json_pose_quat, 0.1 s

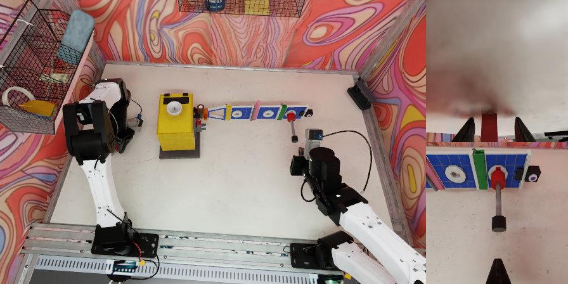R 295 -228 127, 85 7 -53, 7 -100 -2, 0. L 325 406 15, -43 20 -88, -48 -87 3, 40. Camera -87 24 853, 48 3 -88, 6 -100 0
{"right": {"position": [0.295, -0.228, 0.127], "rotation": [0.025, -0.873, -0.025, -0.486], "gripper": 0.000}, "left": {"position": [0.325, 0.406, 0.015], "rotation": [0.045, -0.938, 0.246, 0.239], "gripper": 0.040}}

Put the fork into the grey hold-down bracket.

{"right": {"rotation": [0.026, -0.873, -0.026, -0.486]}, "left": {"position": [0.332, 0.406, 0.017], "rotation": [0.053, -0.942, 0.245, 0.224], "gripper": 0.039}}
